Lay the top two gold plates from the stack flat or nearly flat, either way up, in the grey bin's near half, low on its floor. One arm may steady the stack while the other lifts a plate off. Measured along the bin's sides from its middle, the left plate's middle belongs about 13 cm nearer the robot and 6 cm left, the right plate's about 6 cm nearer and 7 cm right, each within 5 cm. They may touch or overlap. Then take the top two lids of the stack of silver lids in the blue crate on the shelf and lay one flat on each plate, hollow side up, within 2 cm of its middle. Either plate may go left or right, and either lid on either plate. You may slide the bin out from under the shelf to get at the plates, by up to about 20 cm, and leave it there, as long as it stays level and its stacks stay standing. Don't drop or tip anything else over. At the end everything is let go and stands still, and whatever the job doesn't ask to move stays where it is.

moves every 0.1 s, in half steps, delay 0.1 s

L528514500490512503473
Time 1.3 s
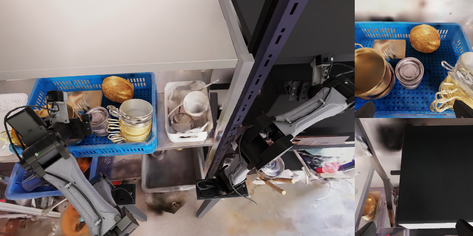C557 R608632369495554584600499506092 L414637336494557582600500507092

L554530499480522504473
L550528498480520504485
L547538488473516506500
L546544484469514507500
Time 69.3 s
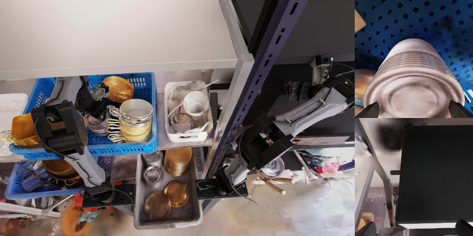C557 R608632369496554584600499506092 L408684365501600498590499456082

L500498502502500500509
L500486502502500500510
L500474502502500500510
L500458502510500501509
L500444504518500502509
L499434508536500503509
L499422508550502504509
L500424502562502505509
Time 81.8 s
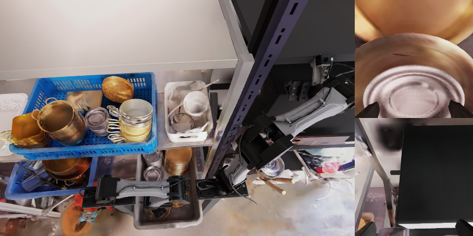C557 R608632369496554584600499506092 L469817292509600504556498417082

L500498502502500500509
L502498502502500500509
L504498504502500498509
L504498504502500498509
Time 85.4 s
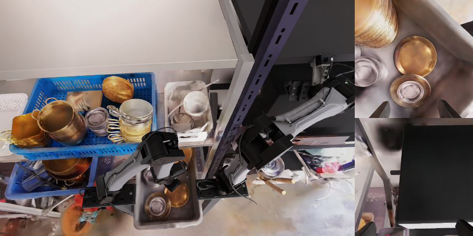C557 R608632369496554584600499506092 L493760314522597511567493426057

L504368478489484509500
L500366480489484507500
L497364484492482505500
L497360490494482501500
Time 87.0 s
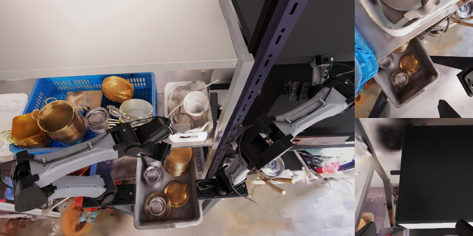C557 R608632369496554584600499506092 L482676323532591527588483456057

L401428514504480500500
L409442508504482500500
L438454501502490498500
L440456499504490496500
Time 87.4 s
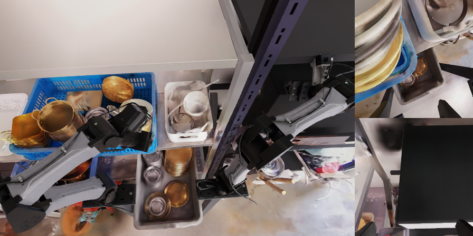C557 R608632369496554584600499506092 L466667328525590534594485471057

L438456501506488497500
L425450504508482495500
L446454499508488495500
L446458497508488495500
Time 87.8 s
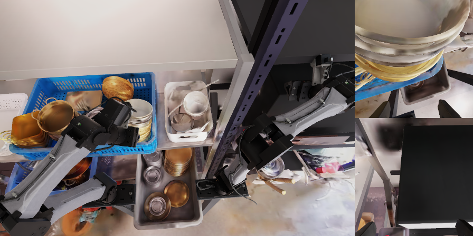C557 R608632369496554584600499506092 L454663331518590540598488483057

L442464499508486497500
L428462502510480499500
L423462506514480501500
L427464508516484501500
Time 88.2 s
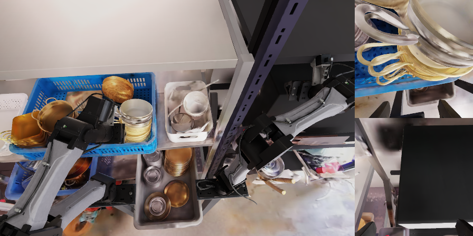C557 R608632369496554584600499506092 L441661332509589544600491498057

L427468512516484503500
L459472507514496501500
L464476521514502501500
L461478535516504503500
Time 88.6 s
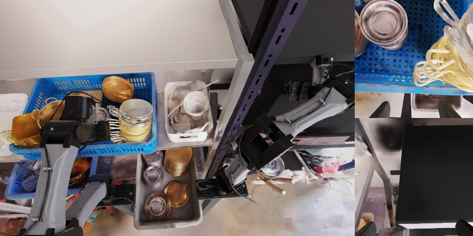C557 R608632369496554584600499506092 L428660333499589546599495513057

L442480549518498505500
L462480549518504504500
L467488561516514503500
L466494571516520503500
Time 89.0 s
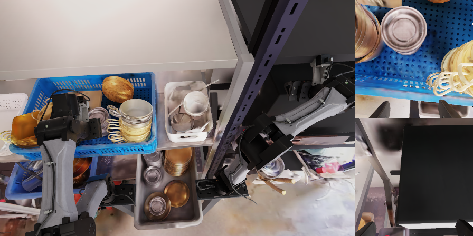C557 R608632369496554584600499506092 L419661336493588547598499518057

L455498583516520505500
L470494572516520505500
L481496579512530505500
L487500585508540505500
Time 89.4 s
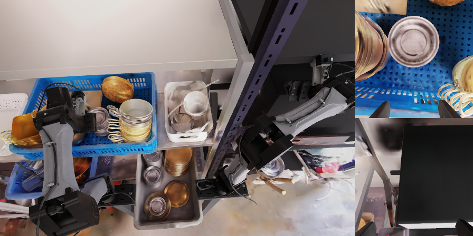C557 R608632369496554584600499506092 L412665344493589544599502513057

L487496579508538503500
L493490580508542503500
L501486578506546502500
L508488577500550502500
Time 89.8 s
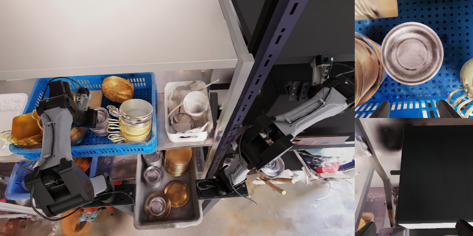C557 R608632369496554584600499506092 L409671352499593537600503497057

L512498571492550501500
L516496548496538500500
L517496532492534499500
L514496519488530499500
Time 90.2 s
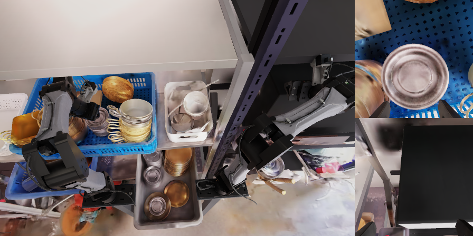C557 R608632369496554584600499506092 L408674361503595530597504478057

L512500521484528499500
L511500515488522499500
L508500505486520499500
L506496501486518501500
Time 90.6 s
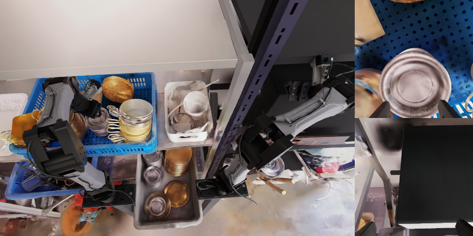C557 R608632369496554584600499506092 L408676365505597523594503467057

L504498504484518501500
L504502502484516503500
L502502500482516502500
L504496498488512501500
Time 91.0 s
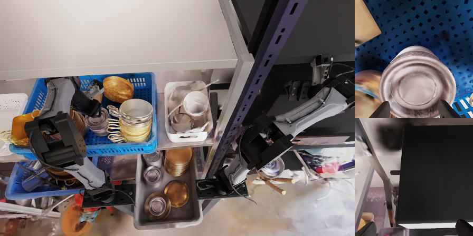C557 R608632369496554584600499506092 L407678366505599515592502460057

L506490497492508499500
L508488495496506498500
L508486497498504496500
L508486499
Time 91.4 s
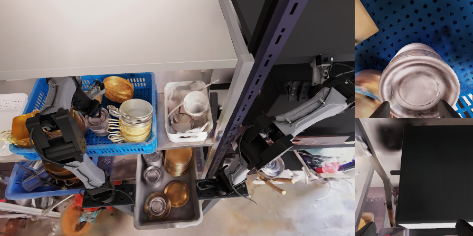C557 R608632369496554584600499506092 L407679366504599512591502458057

L508486499
L508488499
L508494499
L508498499
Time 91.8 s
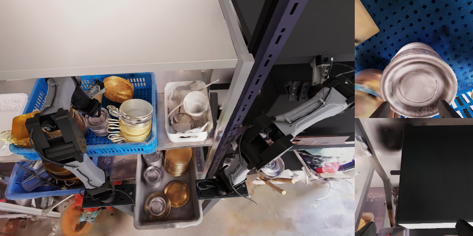C557 R608632369496554584600499506092 L407678365504599511590502457057

L508500501
L506500502
L506500504
L504500504
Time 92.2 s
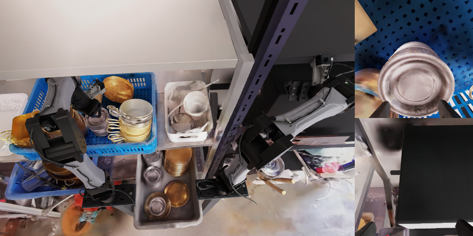C557 R608632369496554584600499506092 L407678365505599511590500456057

hold
hold
hold
hold
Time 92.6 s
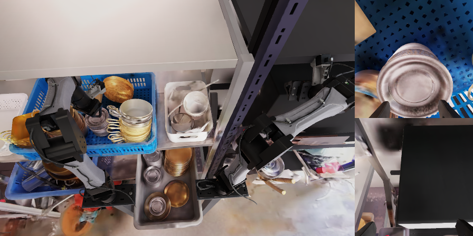C557 R608632369496554584600499506092 L408678365506599511590500456057

L500512498490500505500
L500520498483500509500
L499526494477500512500
L491524487477498514500
L485518485485494515500
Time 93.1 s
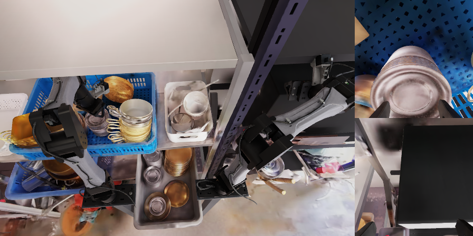C557 R608632369496554584600499506092 L410681367506600505588497453057

L483516485491492511500
L485516485493492509500
L487522485493494509500
L487522485493494509500
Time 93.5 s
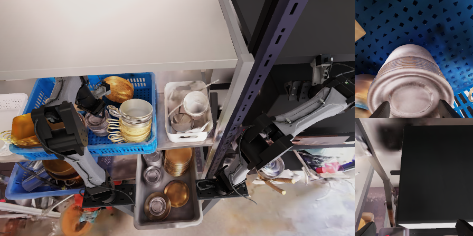C557 R608632369496554584600499506092 L410682366504600502588497453057

L487520487495494508500
L487516493497494508500
L487514493497494508500
L485514493497494508500
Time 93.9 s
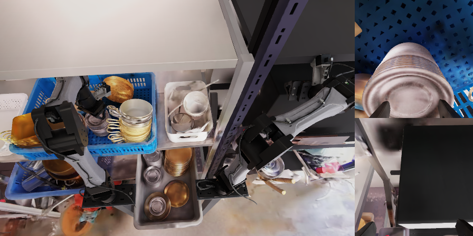C557 R608632369496554584600499506092 L410683366504600500588497453057

L485514493497494508500
L486512495497494508500
L490506499499496506500
L492502501
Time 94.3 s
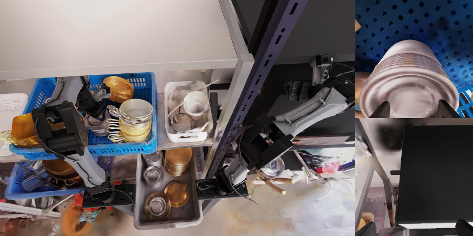C557 R608632369496554584600499506092 L409684365502600499589498455057

L496500500
hold
hold
hold
L500500498500500500535
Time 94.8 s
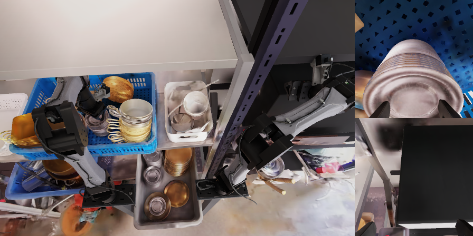C557 R608632369496554584600499506092 L408685365500600499589499455057

L500500498500500500535
L502500498500500500518
L502498500500500500509
L502498498500500500510
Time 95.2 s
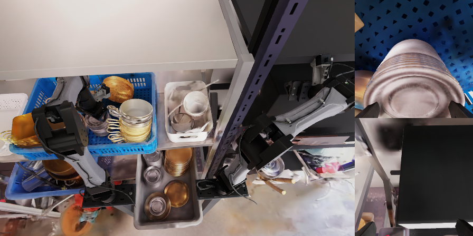C557 R608632369496554584600499506092 L408685365500600499589500455082

L500498498500500500510
L500486498500500500510
L500474498500500500510
L500458500508500501510
L500444500516500501510
L502434500532500501510
L502424500546500502510
L502428494556502503510
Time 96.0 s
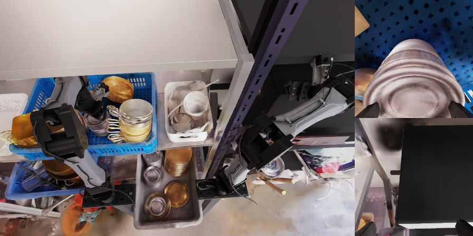C557 R608632369496554584600499506092 L408681364499600505590503456082

L502438496560502501510
L503456510546504500510
L504466524534506499510
L503474534522508498510
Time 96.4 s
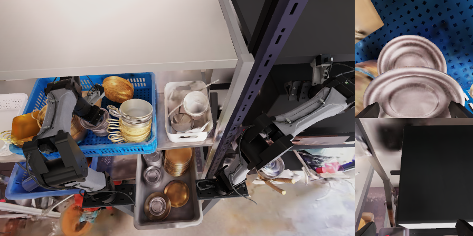C557 R608632369496554584600499506092 L408674359496597524590514460082

L504482526516508497510
L504482520514508497510
L504482520514508497510
L503484516512506499510
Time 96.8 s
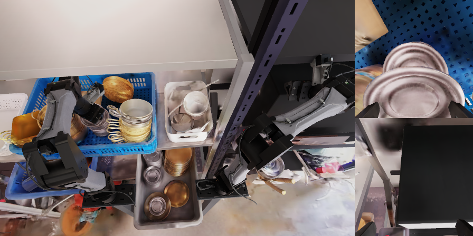C557 R608632369496554584600499506092 L408674361496596528590515459082

L503486510508504499510
L501488506506502501510
L500490502504500500510
L500492502502500500510
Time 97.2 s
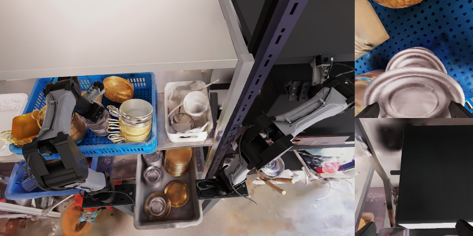C557 R608632369496554584600499506092 L409673363498595531589516458082

L498494500502500500510
L498496500500500500510
L498496502500500500510
L500498502500500500510
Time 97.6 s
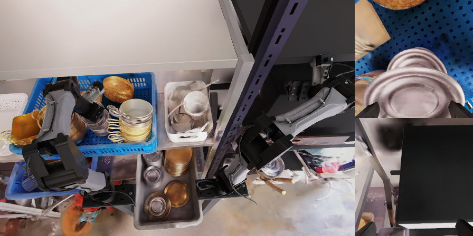C557 R608632369496554584600499506092 L409672363498595532589516458082

L500498502500500500510
L504478496514502495510
L507460493531504491510
L508440481545504488510
L511438469549506486510
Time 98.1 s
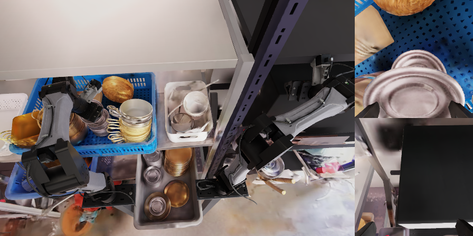C557 R608632369496554584600499506092 L408667362500591541590518460082

L514436449549504488510
L515436437547502492510
L524446430537500495510
L532460430524498498510
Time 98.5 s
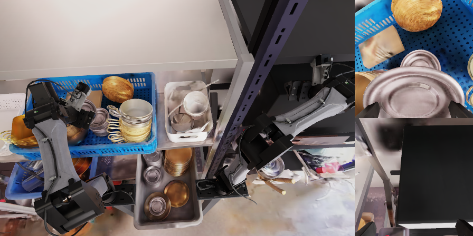C557 R608632369496554584600499506092 L408654352500576565591527469082

L538480429512498497510
L531506446499498492510
L539518445489500491510
L551524442481502490510
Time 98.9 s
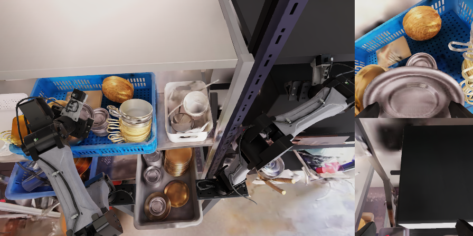C557 R608632369496554584600499506092 L412645342495566575590535475082

L562520433477504492510
L547514444478500494510
L547514446476502494510
L551524448471506492510
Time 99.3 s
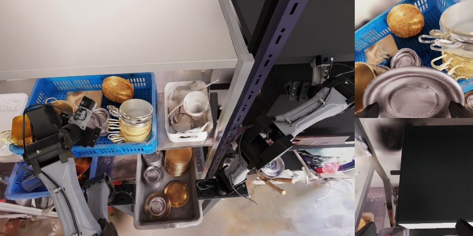C557 R608632369496554584600499506092 L422645334501569572589532467082

L556532451467510491510
L559536449465512491510
L558538451465514491509
L537534461470506494510
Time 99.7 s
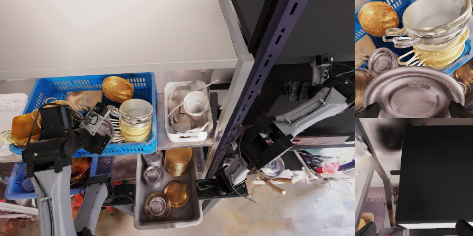C557 R608632369496554584600499506092 L434648328515577562583523450082

L537536465468506495510
L543542467466510495510
L534536475472508498510
L536546477468508501510
